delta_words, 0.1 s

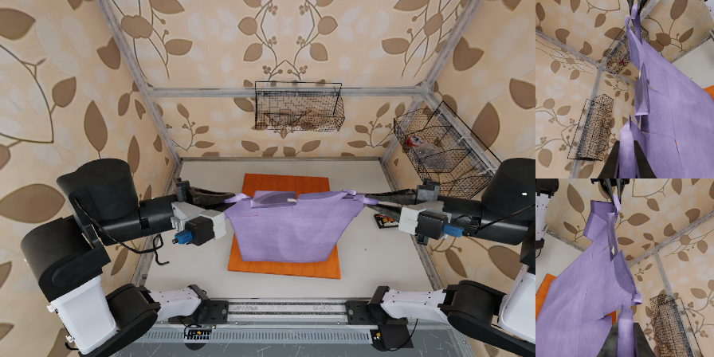R 187 340 223, -89 24 39, 9 -74 67, 12. L -75 341 228, 87 25 42, 6 79 -61, 12. Camera 913, -1 78 63, 100 1 0

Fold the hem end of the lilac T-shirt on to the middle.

R close 12 L left 2 down 2 near 1 tipaway 0 close 12
